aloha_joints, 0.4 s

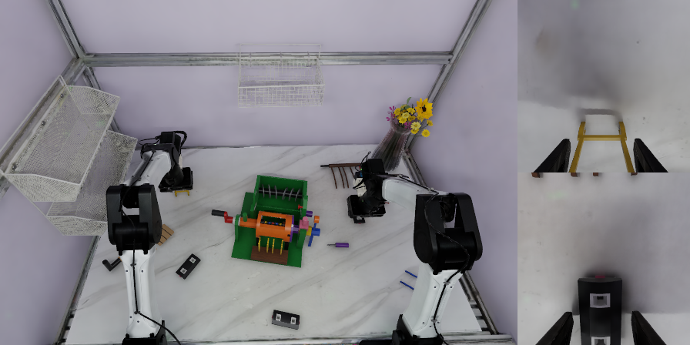R joints 1 113 74 -35 0 0, 414 -293 19, 25 0 -97, 2 -100 0, 51. L joints 1 133 112 -54 -2 -5, 513 314 44, 25 2 -97, 10 -100 0, 59. Camera -116 60 878, 64 -2 -77, -2 -100 0
[0.019, 2.328, 1.958, -0.942, -0.027, -0.083, 0.61, 0.025, 1.972, 1.283, -0.613, -0.004, 0.006, 0.53]

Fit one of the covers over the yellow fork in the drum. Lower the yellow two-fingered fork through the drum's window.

[0.019, 2.328, 1.958, -0.942, -0.027, -0.083, 0.00, 0.025, 1.972, 1.283, -0.613, -0.004, 0.006, 0.00]
